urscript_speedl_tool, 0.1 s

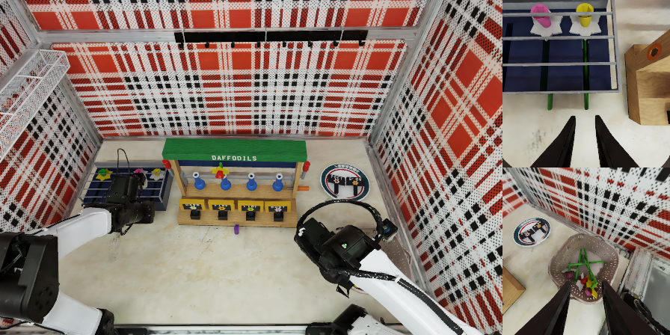R 274 677 287, 64 65 40, 54 -1 -84, 43. L -344 807 491, 1 84 55, 100 0 -2, 29. Camera 877, -1 77 64, 100 1 0

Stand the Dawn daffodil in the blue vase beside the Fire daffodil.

speedl(in_tool([0.000, 0.000, 0.000, 0.00, 0.00, 0.00]), a=5) # right
rq_move(135) # right
speedl(in_tool([0.003, 0.003, 0.052, 0.00, 0.02, -0.01]), a=5) # left
rq_move(173) # left
